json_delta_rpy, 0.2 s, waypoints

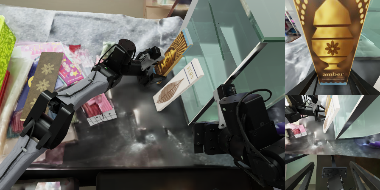R 179 -271 267, 51 -3 -86, 4 -100 6, 91. L 489 -220 45, 13 -95 -27, -99 -14 0, 68. Camera -11 3 830, 44 -17 -88, -6 -99 15

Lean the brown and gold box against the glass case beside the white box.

{"right": {"position": {"x": -0.5, "y": 0.0, "z": 0.0}, "rotation": {"roll": 0.2, "pitch": 0.0, "yaw": 0.0}, "grip": 1.00}, "left": {"position": {"x": -5.6, "y": -3.1, "z": -1.2}, "rotation": {"roll": 1.0, "pitch": 1.2, "yaw": -0.6}, "grip": 0.51}}
